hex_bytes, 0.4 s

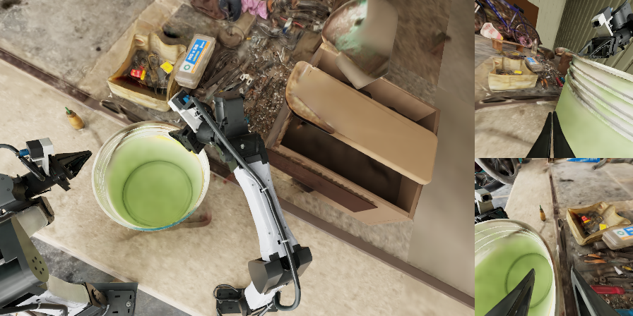R -11 642 307, -70 61 38, 51 5 86, 50. L -249 739 245, 78 -1 63, 60 -30 -75, 0. Camera 908, 21 92 33, 98 -22 0

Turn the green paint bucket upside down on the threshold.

8038077F98038017F6FFF800800800800800800FFF
